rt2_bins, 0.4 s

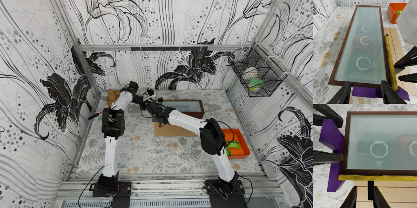R 408 40 121, 63 0 -77, -2 -100 -2, 27. L 483 81 144, 4 -85 -52, -100 -5 1, 46. Camera -146 69 908, 64 -1 -77, -2 -100 0

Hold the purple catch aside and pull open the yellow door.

0 128 127 127 127 129 128 220 128 128 127 128 129 128 166
